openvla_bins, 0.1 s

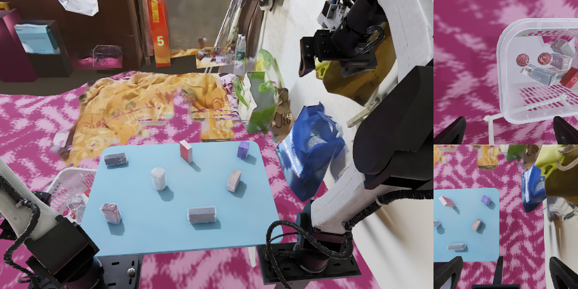R 233 -159 565, -7 32 94, 100 -2 8, 94. L -535 235 775, -5 60 80, 11 -79 61, 94. Camera 670, 4 -73 -68

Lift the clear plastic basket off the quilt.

128 128 128 128 128 128 255 128 128 128 128 128 127 255
